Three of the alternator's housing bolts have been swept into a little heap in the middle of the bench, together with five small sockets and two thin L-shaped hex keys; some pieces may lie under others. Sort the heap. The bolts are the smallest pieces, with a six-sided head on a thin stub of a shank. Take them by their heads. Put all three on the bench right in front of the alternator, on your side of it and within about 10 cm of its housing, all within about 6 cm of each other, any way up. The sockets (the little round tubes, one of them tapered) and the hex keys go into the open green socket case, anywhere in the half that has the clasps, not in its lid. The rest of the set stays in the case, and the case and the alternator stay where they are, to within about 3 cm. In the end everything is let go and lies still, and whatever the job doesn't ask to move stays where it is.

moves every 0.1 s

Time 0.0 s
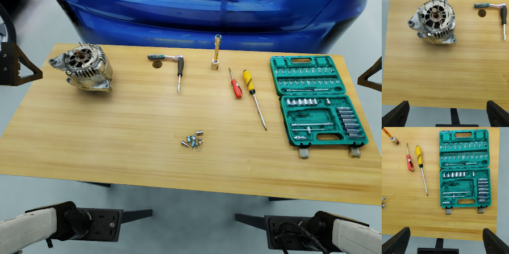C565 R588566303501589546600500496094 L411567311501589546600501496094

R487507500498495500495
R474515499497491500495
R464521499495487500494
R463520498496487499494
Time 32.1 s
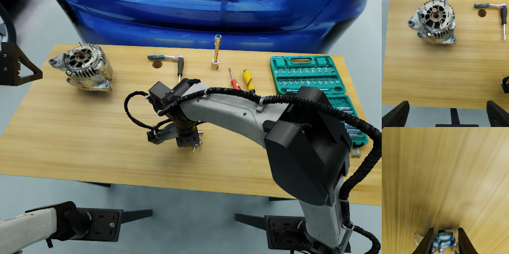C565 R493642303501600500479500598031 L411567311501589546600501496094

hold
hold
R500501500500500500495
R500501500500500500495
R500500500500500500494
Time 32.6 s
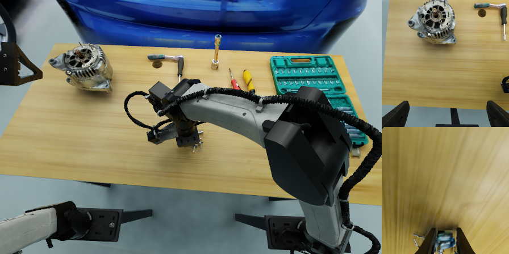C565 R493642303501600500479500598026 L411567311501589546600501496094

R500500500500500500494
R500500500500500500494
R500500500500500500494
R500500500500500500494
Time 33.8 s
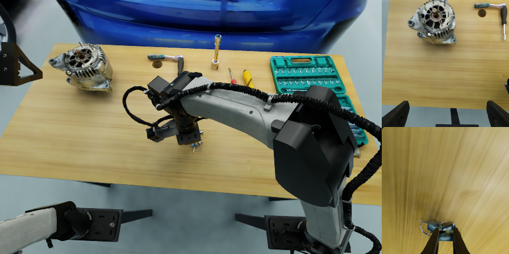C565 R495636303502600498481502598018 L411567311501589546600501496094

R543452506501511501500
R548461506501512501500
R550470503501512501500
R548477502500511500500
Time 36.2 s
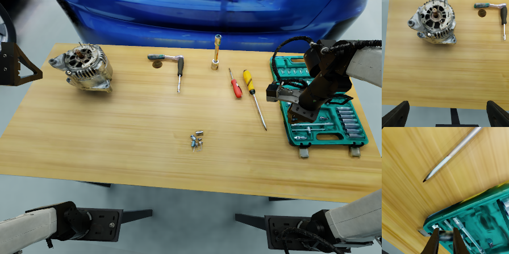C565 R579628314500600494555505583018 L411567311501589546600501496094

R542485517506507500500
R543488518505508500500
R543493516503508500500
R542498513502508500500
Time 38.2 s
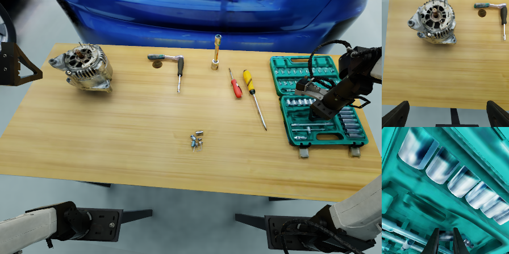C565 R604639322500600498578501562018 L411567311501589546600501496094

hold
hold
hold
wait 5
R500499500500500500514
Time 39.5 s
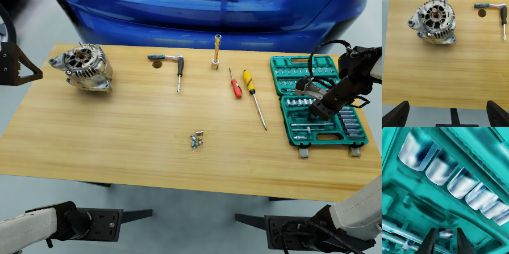C565 R603639322500600498579501562027 L411567311501589546600501496094

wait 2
R499477500
R498456500
R488447499
R478443498
R466452491501499500500
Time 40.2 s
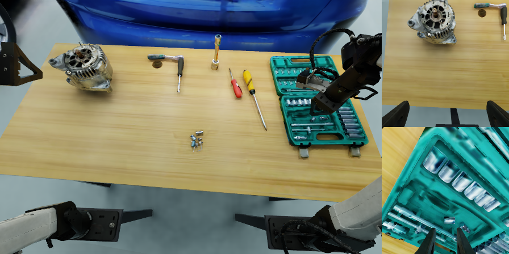C565 R599630323500600498578501563027 L411567311501589546600501496094

R460462488
R459472488
R458479486500501500500
R458485484
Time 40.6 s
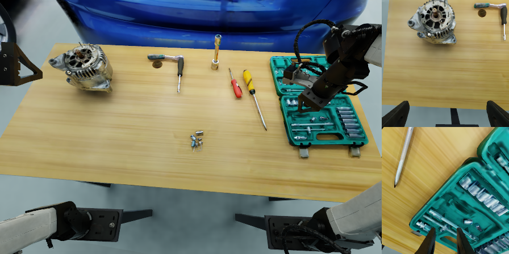C565 R585624322501600499576500565027 L411567311501589546600501496094

R458488483
R459489485500502500500
R460489486
R460489487
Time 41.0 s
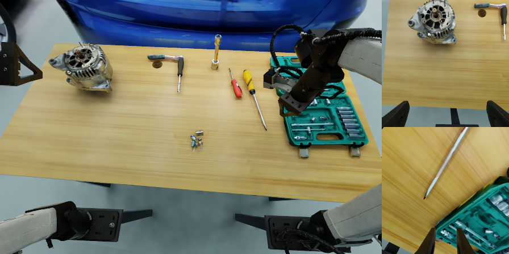C565 R570624319501600497574501567027 L411567311501589546600501496094

R460489488502502500500
R460489489
R460489490502502500500
R461489491502503501500
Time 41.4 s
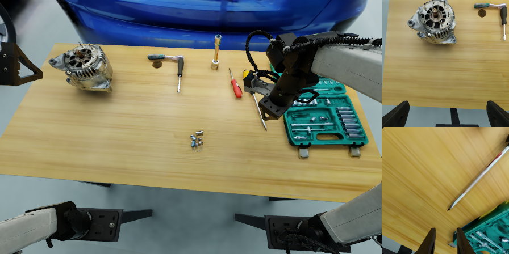C565 R556625316501600497573501568027 L411567311501589546600501496094

R461489492502503501500
R460489493502503501500
R459489494502503501500
R457490496502503501500
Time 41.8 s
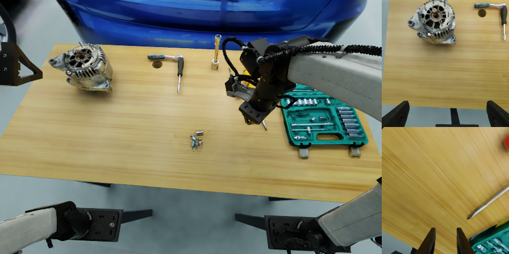C565 R542624312501600499572500569027 L411567311501589546600501496094

R457491497502504501500
R458495496500504500500
R459497495499504500500
R460496495499504500500
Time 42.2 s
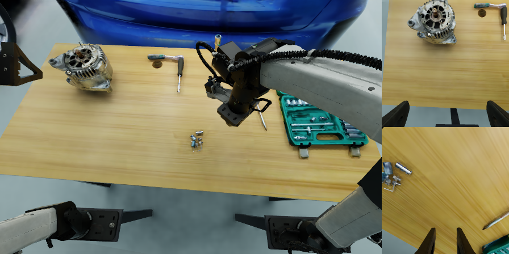C565 R527624311501600500572499569027 L411567311501589546600501496094

R460496495499504500500
R459496494499503500500
R459498494499503499500
R459501493499503499500
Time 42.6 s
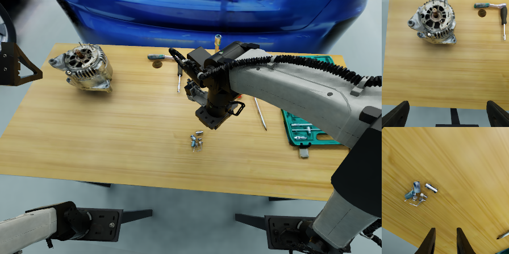C565 R512624309500600501572499569027 L411567311501589546600501496094

R460503493498503499500
R476501495498503499500
R481505497499503499500
R484507497499503499500
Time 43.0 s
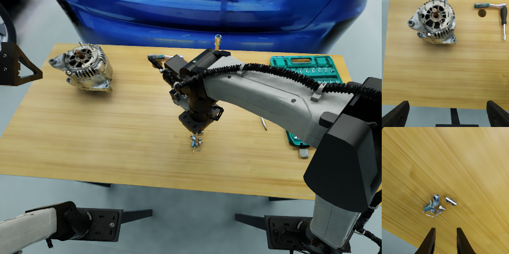C565 R503627307501600500573499569027 L411567311501589546600501496094

R481509498
R484506499
R490507501500503500500
R494507504501504501500
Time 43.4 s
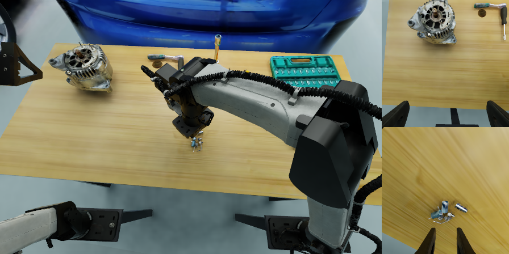C565 R499630305503600498574499568027 L411567311501589546600501496094

R495508505501504502500
R495510505501504502500
R496513503501503501500
R497515501
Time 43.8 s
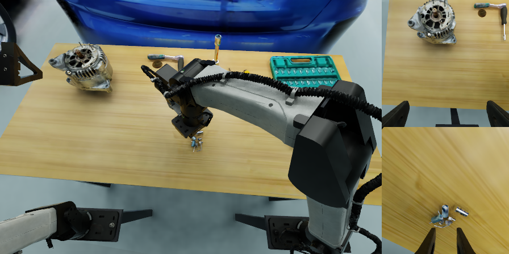C565 R498632306501600500576499565027 L411567311501589546600501496094

R497515501500503500500
R496515501
R497511501
R498509501
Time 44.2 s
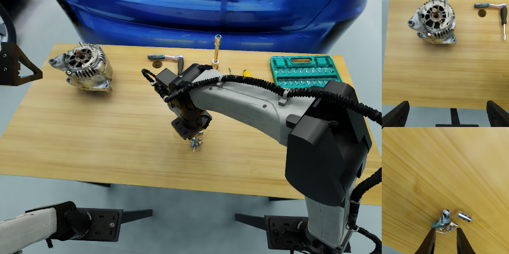C565 R498634305501600500577499564027 L411567311501589546600501496094

R498506501
R499505502
R499505501
R499506501
R499505501
R499506501
R499506501
R499505501
R499505501
R499505501
R499505501
R499505501
R499505501
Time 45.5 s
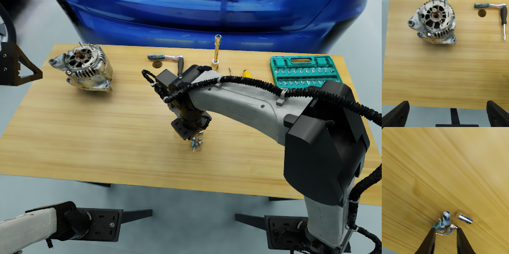C565 R498635306501600500577499563027 L411567311501589546600501496094

R499503501
hold
hold
hold
R500503500500500500495
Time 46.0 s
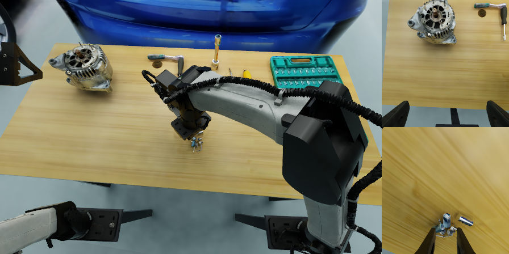C565 R497636306501600500577499563026 L411567311501589546600501496094

R499506499500500500495
R499508499
R499510498
R499507499
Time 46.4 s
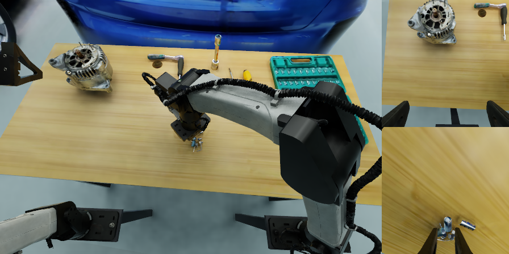C565 R497638306501600500577499563023 L411567311501589546600501496094

R500504500
hold
hold
hold
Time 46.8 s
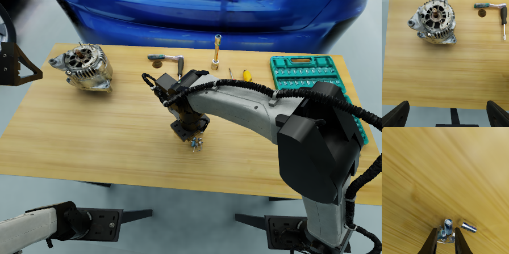C565 R497639306501600500577499563023 L411567311501589546600501496094

hold
R501503499
R501505500
R501507500
R500508500
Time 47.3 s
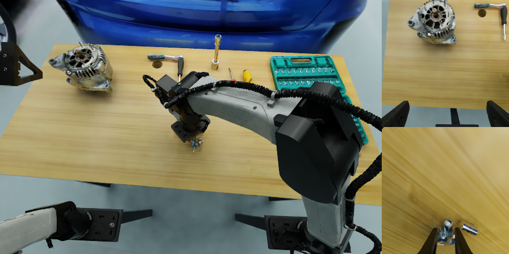C565 R497640305501600500577499563023 L411567311501589546600501496094

R500509500
R500509501
R500506501
R499503501
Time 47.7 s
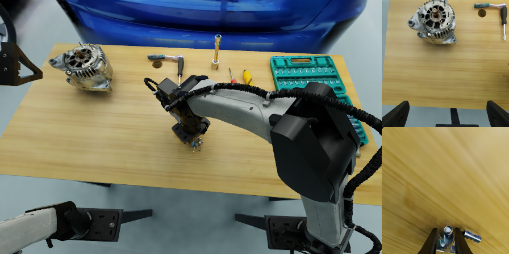C565 R497642305501600499577499563023 L411567311501589546600501496094

hold
hold
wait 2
R500500501500500500495
R500500501500500500495
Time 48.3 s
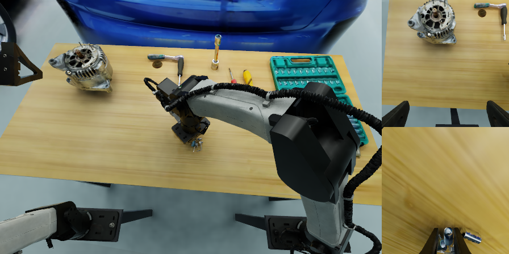C565 R497643305501600500577499563019 L411567311501589546600501496094

R500500501500500500494
R500500501500500500494
R500500501500500500494
R500499501500500500495
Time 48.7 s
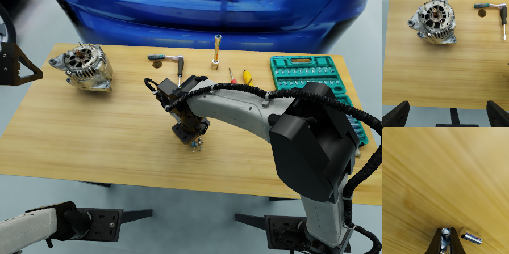C565 R497643305501600500577499563012 L411567311501589546600501496094

R500499501500500500495
R500499501500500500495
R500499501500500500495
R500477501500500500507
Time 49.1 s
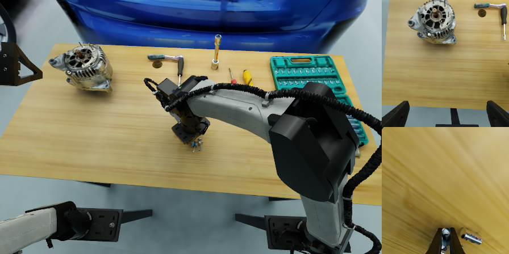C565 R497643305501600499577499563011 L411567311501589546600501496094

R501456501
R511447503500499500500
R523446503500497501500
R538453500499495500500
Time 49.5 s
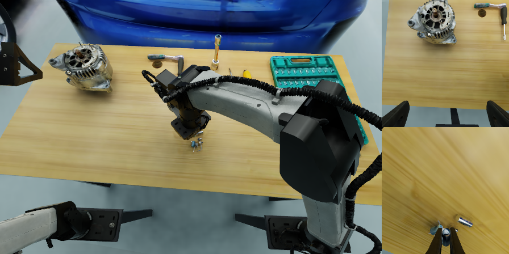C565 R499635307502600499577499564011 L411567311501589546600501496094

R547456503500494501500
R551464501500493501500
R551473499500492500500
R548478499500491500500
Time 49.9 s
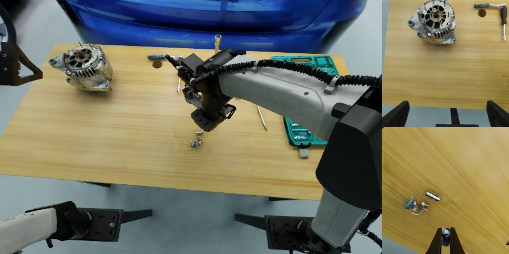C565 R514629309502600498575499566011 L411567311501589546600501496094

R547481501500490501500
R546481503501490502500
R545481504502490502500
R544481505503489503500
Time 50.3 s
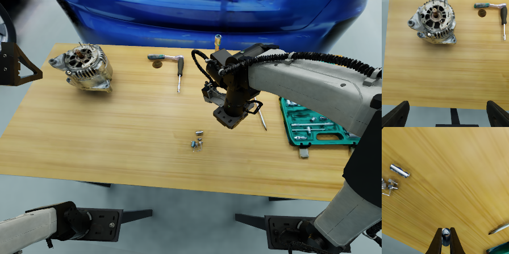C565 R529628310504600495572501569011 L411567311501589546600501496094

R542482505504489503500
R542483507505489503500
R541484508505489503500
R542484509505489503500
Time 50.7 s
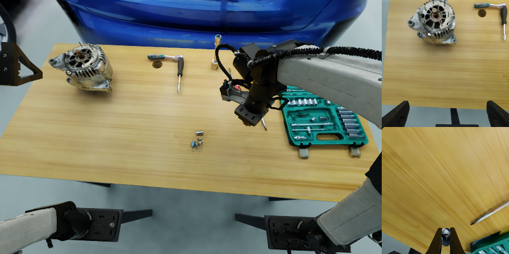C565 R543628312503600494568502573011 L411567311501589546600501496094

R542485508505489503500
R542485507505489503500
R542485507505489502500
R541484508505489502500
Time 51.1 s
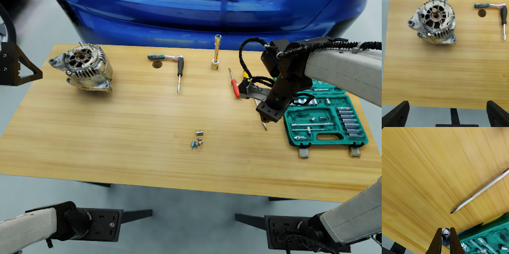C565 R558627315502600494565503576011 L411567311501589546600501496094

R542485508505489502500
R542485507505490502500
R542485507505490501500
R541485508506490501500
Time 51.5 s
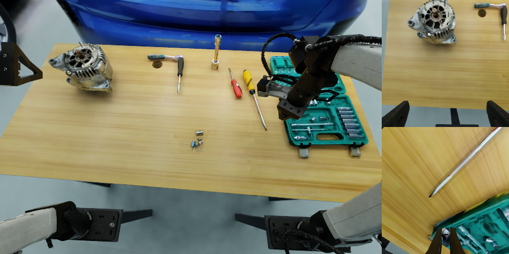C565 R572627316501600494561504579011 L411567311501589546600501496094

R541485509506489501500
R542486512506490501500
R542487514505490500500
R542492516505490500500
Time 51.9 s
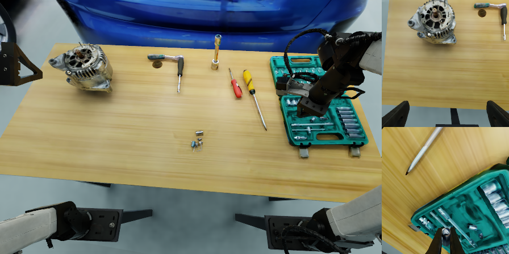C565 R586626319500600497558503582011 L411567311501589546600501496094

R541499513503490500500
R528500508502491500500
R521505508503491500500
R517507510504492500500
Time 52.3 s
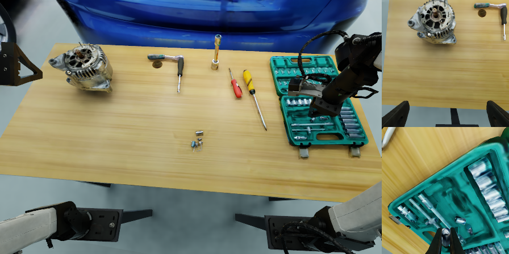C565 R595629320500600496553504585011 L411567311501589546600501496094

R517510511504493499500
R513507508503495500500
R506507506503497500500
R500506505502498500500
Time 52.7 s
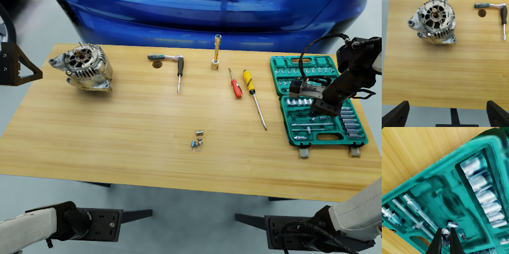C565 R599633322500600498551502586011 L411567311501589546600501496094

R497508503502500500500
R496510500
R495510499
R494509500500501500500
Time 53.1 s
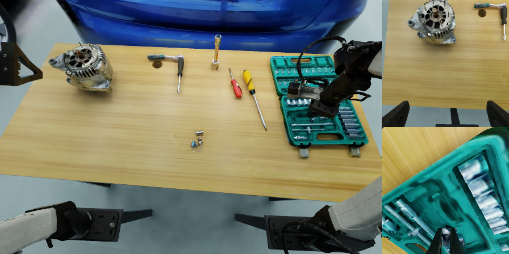C565 R598635323500600499551501586011 L411567311501589546600501496094

R493509501
R494508500500502500500
R495506499
R497503499
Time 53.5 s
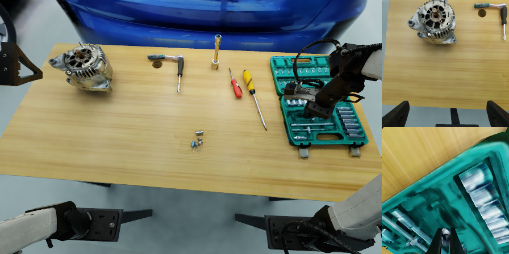C565 R597638323500600499552501585011 L411567311501589546600501496094

R498501499
R498500498
R498500498
R498500498
R498500498
R498500498
R498500498
R498500498
R498500498
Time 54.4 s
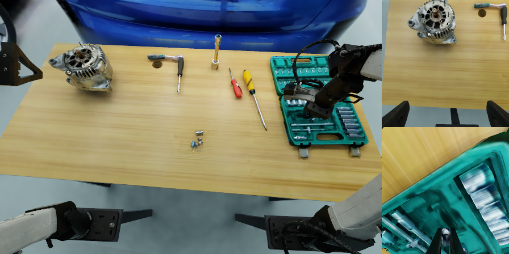C565 R597638323500600498553501585011 L411567311501589546600501496094

hold
hold
hold
R500498501
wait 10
R500498500501500500514
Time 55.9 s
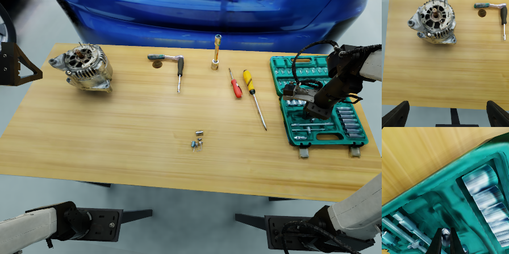C565 R597638323500600498553501585013 L411567311501589546600501496094

R500498500501500500508
hold
hold
hold
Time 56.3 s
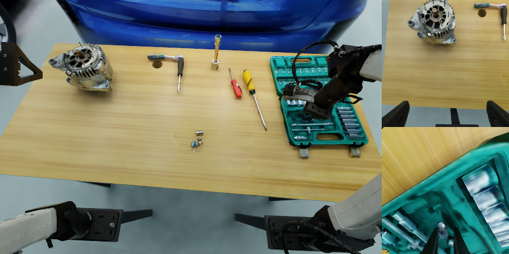C565 R597639322500600498553501585019 L411567311501589546600501496094

hold
R500498501
R499476501
R498455500
R488447497501496500500
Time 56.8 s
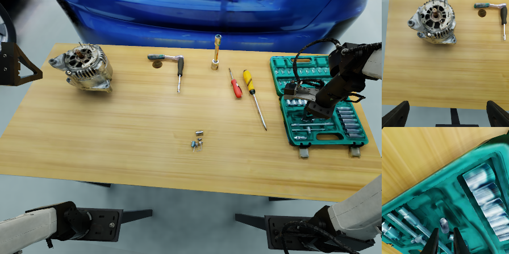C565 R596634323501600499552501585019 L411567311501589546600501496094

R479445495501493500500
R466461486498489501500
R461475481496488501500
R459485480495487501500
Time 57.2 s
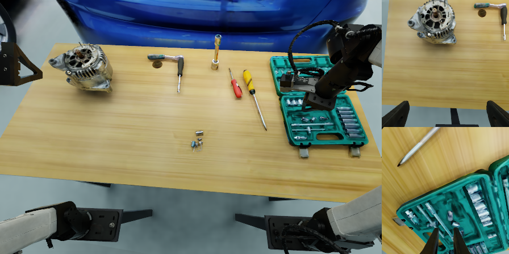C565 R586623322501600503543497590019 L411567311501589546600501496094

R459490478496488501500
R460495475495488500500
R460497475496488500500
R461498478496489500500
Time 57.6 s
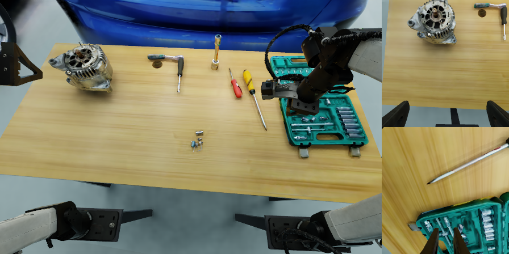C565 R572622317501600501528499596019 L411567311501589546600501496094

R462498479497489500500
R462498481498490500500
R462498481498490500500
R462498483499490500500
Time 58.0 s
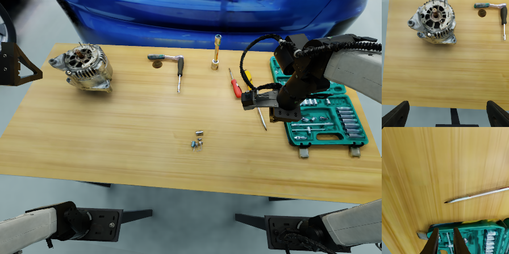C565 R558622312501600500514500599019 L411567311501589546600501496094

R462498484499490500500
R462499484499490500500
R462499485499490500500
R462499485499490500500
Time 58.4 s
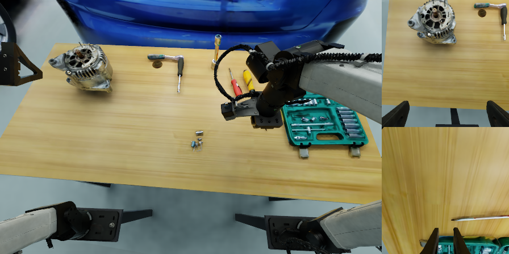C565 R544622307501600500500500600019 L411567311501589546600501496094

R462500486499490500500
R461500487499490500500
R461500489499491500500
R459501491499491500500
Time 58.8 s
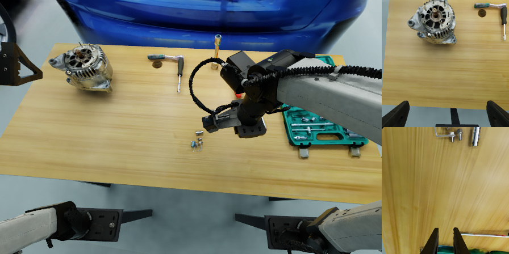C565 R531622302500600501486500599019 L411567311501589546600501496094

R458502493499491500500
R458505492499491499500
R458506491498491499500
R459508492498491499500
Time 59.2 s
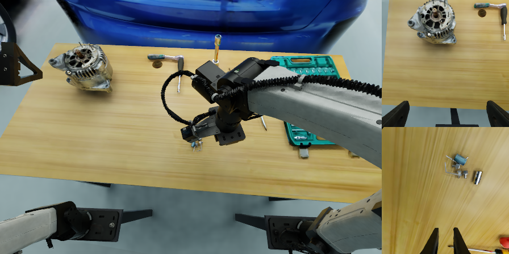C565 R517623298500600501474499596019 L411567311501589546600501496094

R459510492498491499500
R473508495498495499500
R477513496499495499500
R480515498499495499500
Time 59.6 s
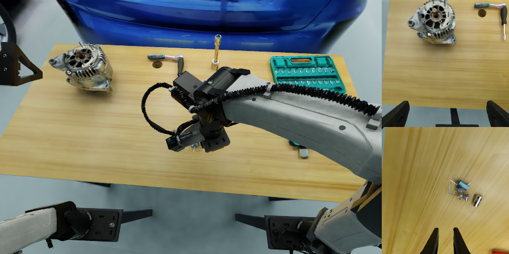C565 R509625294501600500466500594019 L411567311501589546600501496094

R477518499499494499500
R480514502500496500500
R485514504
R490513506501501501500
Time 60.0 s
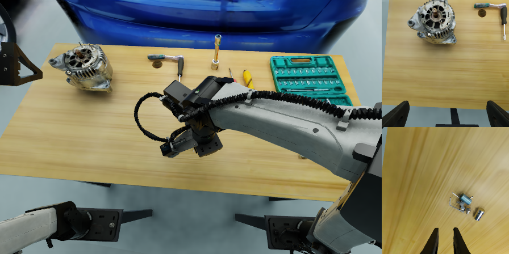C565 R505629293501600500462500593019 L411567311501589546600501496094

R492516505
R494519503
R496521501
R498522499498502498500
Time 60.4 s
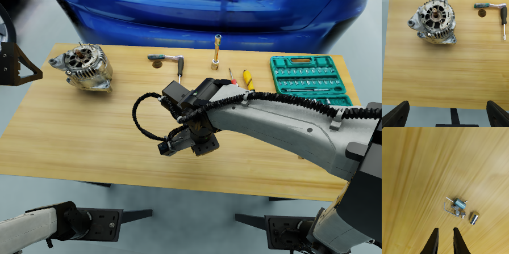C565 R503630294499600502463498593019 L411567311501589546600501496094

R499522499498502498500
R499522499498502498500
R499519499498501498500
R499516499498501498500
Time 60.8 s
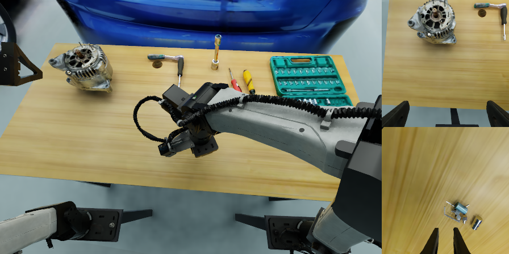C565 R503633294499600502464498593019 L411567311501589546600501496094

R499514499498500498500
R500513499498500498500
R501513498497500497500
R501513498497500497500
R501513498497500497500
